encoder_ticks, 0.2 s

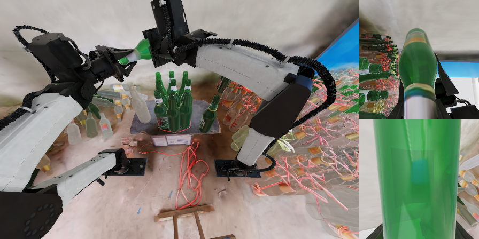R joints 50 106 109 -20 11 91, 389 126 605, 76 59 -29, -20 -21 -96, 65. L joints 5 55 50 6 47 -91, 315 185 606, 75 -67 1, -1 1 100, 35. Camera -84 4 784, 56 1 -83, 1 -100 0
2615,3252,3287,1818,2178,3087,65,2110,2671,2614,2119,2582,1011,35

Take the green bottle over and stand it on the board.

2607,3256,3288,1827,2175,3088,25,2109,2667,2616,2114,2582,1011,0
